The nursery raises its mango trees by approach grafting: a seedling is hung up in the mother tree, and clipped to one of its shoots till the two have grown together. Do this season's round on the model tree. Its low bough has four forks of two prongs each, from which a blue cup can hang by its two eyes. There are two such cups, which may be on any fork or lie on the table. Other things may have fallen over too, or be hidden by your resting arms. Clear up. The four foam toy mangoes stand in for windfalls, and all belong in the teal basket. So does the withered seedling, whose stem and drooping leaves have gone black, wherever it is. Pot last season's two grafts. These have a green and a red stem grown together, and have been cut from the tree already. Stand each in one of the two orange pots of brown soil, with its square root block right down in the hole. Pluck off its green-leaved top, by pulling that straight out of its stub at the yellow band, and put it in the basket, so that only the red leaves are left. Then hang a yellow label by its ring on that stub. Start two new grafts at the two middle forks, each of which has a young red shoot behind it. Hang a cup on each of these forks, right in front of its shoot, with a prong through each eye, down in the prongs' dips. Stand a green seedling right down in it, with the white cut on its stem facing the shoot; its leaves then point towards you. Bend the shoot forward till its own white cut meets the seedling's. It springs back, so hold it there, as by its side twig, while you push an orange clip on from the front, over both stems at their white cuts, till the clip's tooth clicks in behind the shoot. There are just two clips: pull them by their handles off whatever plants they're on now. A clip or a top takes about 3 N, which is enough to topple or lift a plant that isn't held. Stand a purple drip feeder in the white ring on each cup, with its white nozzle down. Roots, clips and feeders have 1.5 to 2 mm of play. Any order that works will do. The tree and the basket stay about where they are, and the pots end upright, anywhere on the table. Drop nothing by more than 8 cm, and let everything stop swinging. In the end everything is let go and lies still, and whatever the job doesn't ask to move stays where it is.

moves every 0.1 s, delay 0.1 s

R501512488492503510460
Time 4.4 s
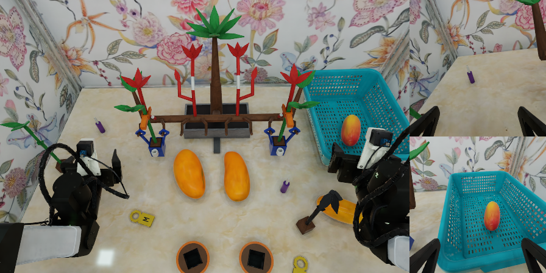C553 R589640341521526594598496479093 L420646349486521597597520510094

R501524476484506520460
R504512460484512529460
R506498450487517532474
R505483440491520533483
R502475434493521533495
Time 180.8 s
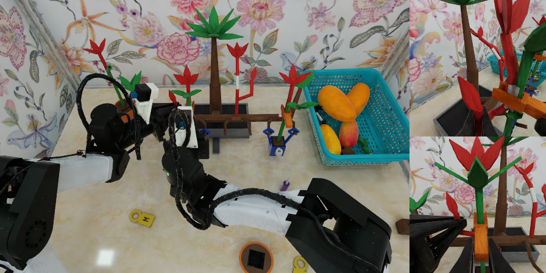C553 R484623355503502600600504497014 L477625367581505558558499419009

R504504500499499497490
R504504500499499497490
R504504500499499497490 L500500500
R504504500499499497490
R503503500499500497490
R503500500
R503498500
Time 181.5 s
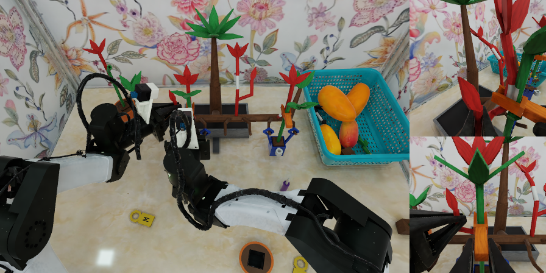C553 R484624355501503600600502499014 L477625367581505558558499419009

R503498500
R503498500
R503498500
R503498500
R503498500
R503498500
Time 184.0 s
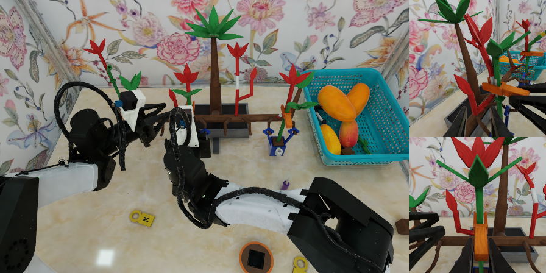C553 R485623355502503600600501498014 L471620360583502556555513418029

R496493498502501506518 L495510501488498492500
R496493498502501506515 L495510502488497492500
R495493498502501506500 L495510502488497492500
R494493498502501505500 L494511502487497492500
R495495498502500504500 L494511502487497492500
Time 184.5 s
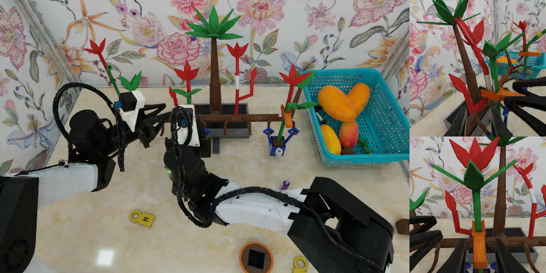C553 R485622356503502600600504497030 L471620359583501555554514417029

R495499498 L495515504485497493500
R495501498 L495519506484496493500
R500498487501501502500 L495519506484496493500
R505495477501502502500 L495518506485496493500
R505497468501501501500 L495518506485496493500
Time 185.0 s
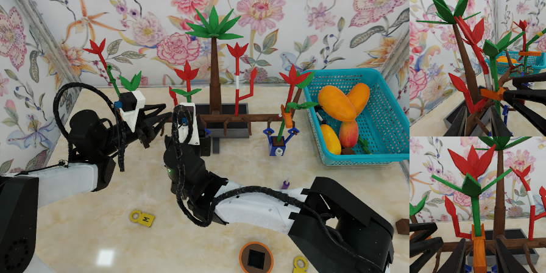C553 R486622355505501600600505495030 L471620359583502555554513417029

R502496462501500500500 L495518506485496493500
R498494466501498500500 L495518506485496493500
R497496471 L495518506485496493500
R499498481 L495518506485496493500
R500499488 L495517506485496493500
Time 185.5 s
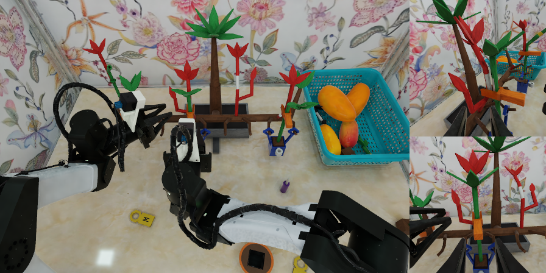C553 R486621344504501600600505496030 L471620359583502555554514417029

R500499493 L495518506485497492500
R500498494 L495517505485497493500
R497503495500499498500 L495516505485497493500
R496508497499498497500 L496514504486497493500
R495507497499498497500 L496513504487497493500
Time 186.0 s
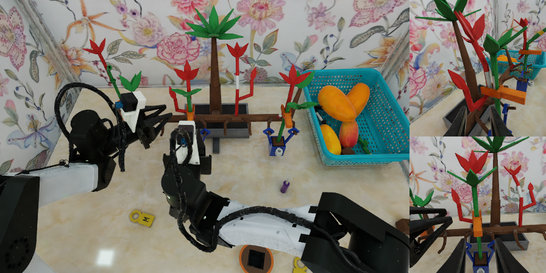C553 R486621344504501600600505496030 L471621360583503555554512417029

R496507497499498498500 L496513504487497493500
R495507496499498498500 L496513504487497493500
R495507496499498498500 L496513504487497493500
R495507496499498497500 L496513504487497493500
R496507497499498497500 L496513504487497493500
R495507497499498497500 L496512504488497493500
R495507497499498498500 L497510503490497494500
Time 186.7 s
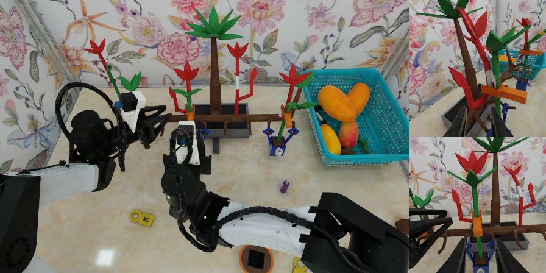C553 R486621344504501600600505496030 L471622360583504556555508417029

R495507496499498498500 L498505502493498495500
R495507496499498497500 L498501501495499496500
R495507496499498497500 L499500501495499496500
R496507497499498497500 L499500501496500497500
R496507497499498498500 L499501501496500497500
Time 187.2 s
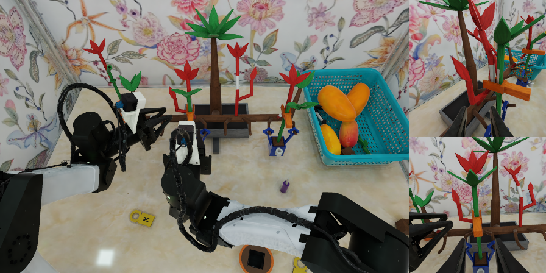C553 R486621344504501600600505496030 L470624361582505557557504418029

R493504493501487495510 L499500501496500497500
R490500489502475493510 L499500501496500497500
R505506482502466488506 L499500501496500497500
R520506479503462487500 L499500501496500497500
R539511476504461487500 L499500501496500497500
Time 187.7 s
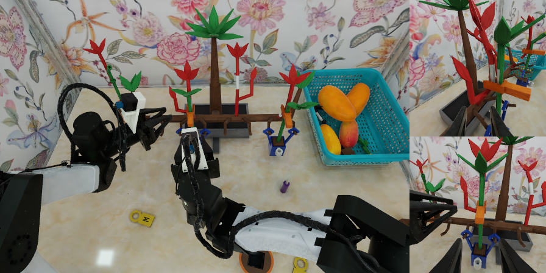C553 R491626340482505598598494519040 L470624361582505557557503418029

R545517473504460487500 L499500501497500497500
R548521470505462489500
R548522467505463490500
R546522465505466492500
R546522464506469493500 L500498500
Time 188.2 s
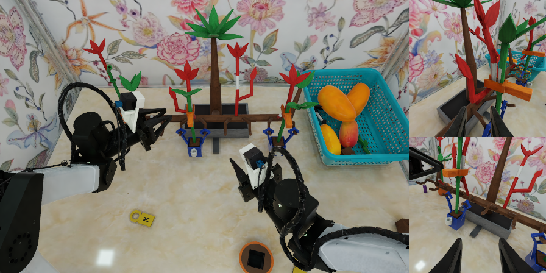C553 R518636334454513588586482547040 L470625361582505557557499418029

R545522463505472495500 L500498500
R545525462503475495500 L500498500
R545531466497480499500 L500497500
R544538471492485501500 L500497500
R530540482488487504500 L500497500
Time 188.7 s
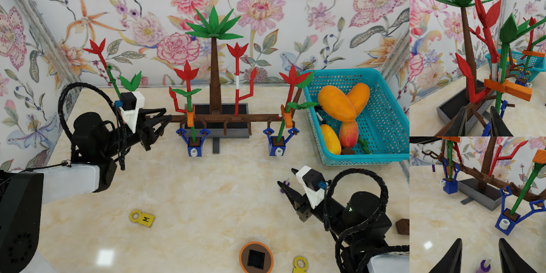C553 R550651326443520580578483560040 L470625361582505557557498418029

R517540490486487507500 L500497500
R500529493489487508500 L500497500
R494519497492489507500 L500497500
R491506496498491505500 L500498500
R492501495500493503500
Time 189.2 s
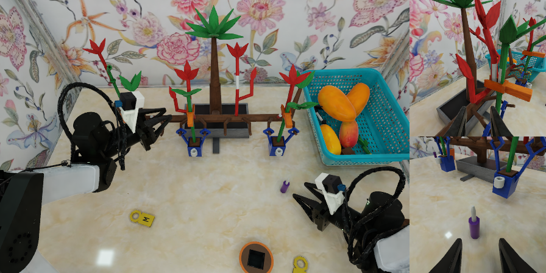C553 R556664325437528572575501566040 L470625361582505557557499418029

R493500495500494502500
R494500495500495502500
R495504495499497501500
R495507493497498500500
R495507493497498500500
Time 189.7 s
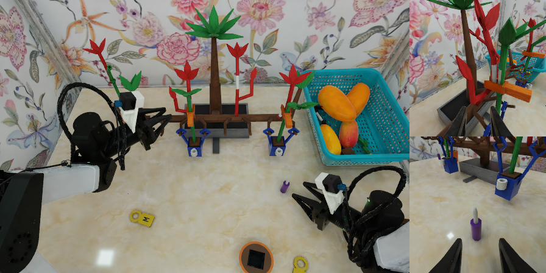C553 R556664325435527571574501567040 L470624361582504557557499418029

R496507493497498500500
R496507493497498500500
R496507493497498500500
R496506493498498500500
R496506493
R496506493498498500500
R495506493498498500500
R495506493498498500500
R496506493498498500500
R496506493
R496506493
R495506493498498500500
R491508501499499500500
R486509509499501499500
R480512513499500499500
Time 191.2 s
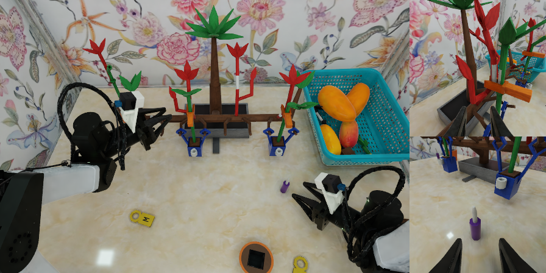C553 R555666326436529571574501567040 L470624361582504557557499418029

R478510517500499499500
R481509515
R482509511500498500500
R487506505
R492505501
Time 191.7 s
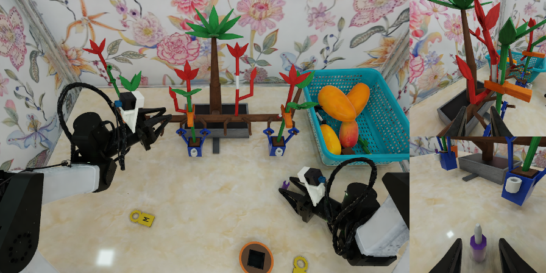C553 R548668332435529570573500568040 L470624361582504557557499418029

R495504498
R495504497
R496504496
R498502497499499500500
R498502497
R498503496
R497503496
R496502496
R496502496
R496503496
R497503496
R497503496
R497502496
R496503496
R496503496
R496502496
R497503496
R493506490498496500500
R489509485496494501500
R490509485496494501500
R491509486496495501500
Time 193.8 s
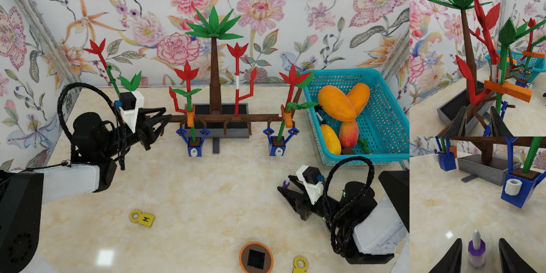C553 R548668332435529570573500568040 L470624361582504557557499418029

R491508487497495501500
R492508488497495501500
R495504494499497500500
R498500500500499500500
R498500500
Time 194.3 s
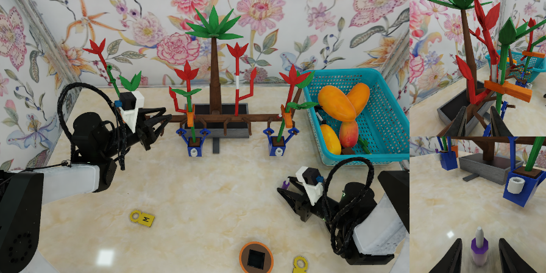C553 R548668332435529570573500568040 L470624361582504557557499418029

R497500500
R497501498
R497501497
R497501497
R496501497
R496501497
R496501497
R496501497
R497501497
R497501497
R497501497
R496501497
R496501497500499500461
R496501497500499500461
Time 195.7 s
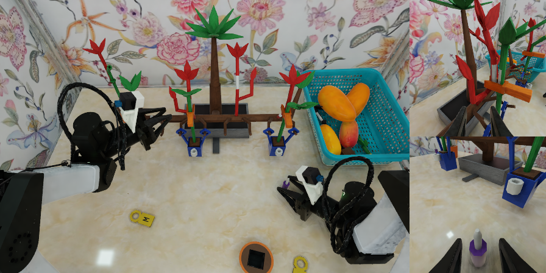C553 R548668332435529570573500568019 L470624361582504557557499418029

R497501497500499500482
R497501497500499500485
R497501497500499500485
R497501497500498500485
R497501497
R497501497
R496501496 L505492488509505504511
R495501496 L510483476519510508511
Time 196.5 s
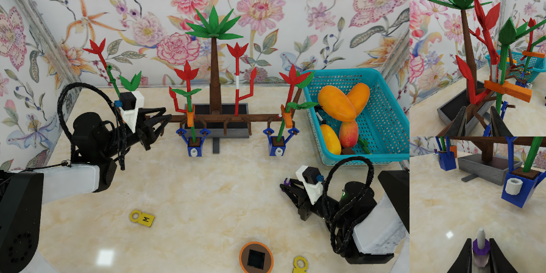C553 R548668332435529570573499568016 L470624361582504557557500418034

R495501496 L514479465527514512506
R495501496 L516476457531516513500
R494507486488497501490 L521474455534517514500
R493514476477496501490 L525476455536518513500
R491489476475494506490 L531480461537518512500
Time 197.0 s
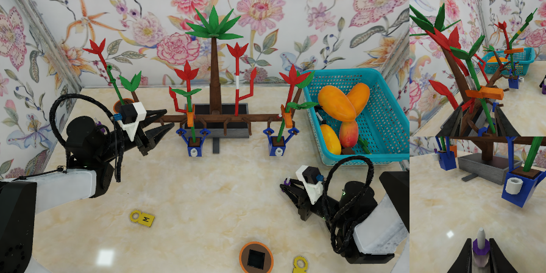C553 R548667332435532569574502568016 L473619350590499544542534416039

R489467477476492512490 L537484466536519512500
R489450481475492519490 L541486469537518510500
R491447482471492523490 L542486471537518509500
R493457480464492525490 L544488473537517506500
R493463477460492525490 L545490474536517505500
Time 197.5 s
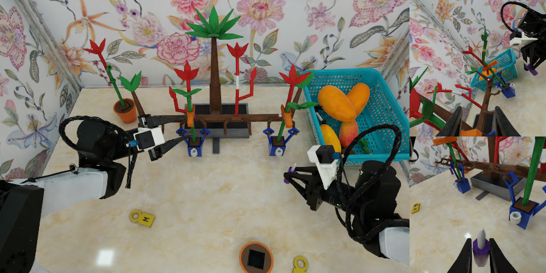C553 R546643330426528560567526570016 L488614338598494519518571432039

R492465475458492525490 L546492475536516503500
R493463475458492524490 L546492476537516502500
R493461476459493523490 L546493476537515499500
R494460477459493523490 L546494477536514498500
R494463477458494522490 L546495476536513496500
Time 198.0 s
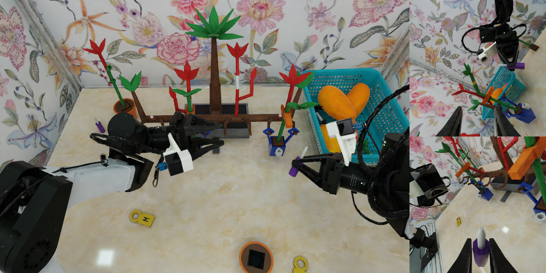C553 R546626326415527545550568553016 L506612330599490494508594467039

R494464479458494522490 L547494477535512494500
R494463481461494520490 L548495477533511493500
R495463483464495519490 L548496478530510492500
R496468487469495516490 L545498483523507493500
R497473490473496514490 L542499488517505494500
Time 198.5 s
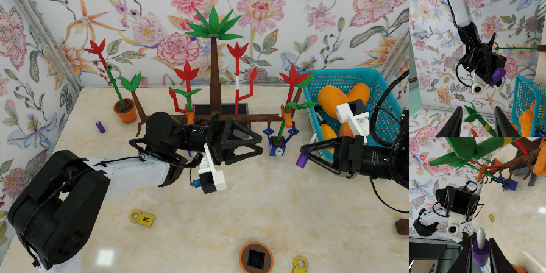C553 R545611322409523534532592524016 L525610321595486473517598506039

R497481493480496511490 L532500493511502496500
R497487494485496508490 L524500495507501497500
R498493495490497506490 L514501499
R498495496493497505490 L509502503
R498497497496497504490 L506504504497498501500
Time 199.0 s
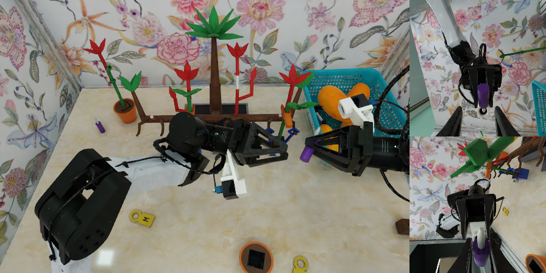C553 R545606321407521530525596510016 L533609318593484467523595519039

R498497497497497504490 L506504504496498501500
R499497499500498503490 L504504503496498502500
R499497500502499501490 L502504501495499502500
R499497500 L502503501495499502500
R499497500 L502503501495499502500
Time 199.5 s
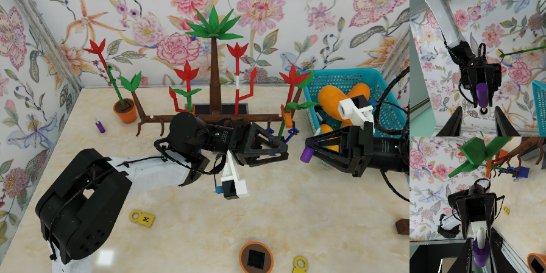C553 R545606322407521530525596510016 L533609318593484467523595519039

R499498499 L502504501495499502500
R499498499 L502504501495499502500
R499498499 L502504501495499502500
R499498499 L502504501495499502500
R499498499 L502504501495499502500
R499498499 L502504501495499502500
R499498499 L502503501496499502500
R499498499 L502502500497499502500
R499498499
